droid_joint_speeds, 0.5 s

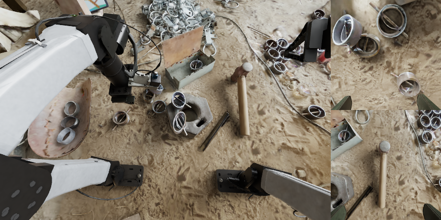R joints -12 77 98 -83 -6 -12, 280 -272 307, 49 1 -87, 2 -100 1, 92. L joints -10 87 72 -70 4 79, 273 173 134, 8 -8 -99, -100 -2 -8, 80. Camera 38 26 542, 38 6 -92, 5 -100 -4

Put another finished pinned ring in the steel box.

[0.00, 0.00, 0.00, 0.00, 0.00, 0.00, 0.00, 0.29, -0.21, -0.24, -0.05, -0.08, -0.08, 0.13]
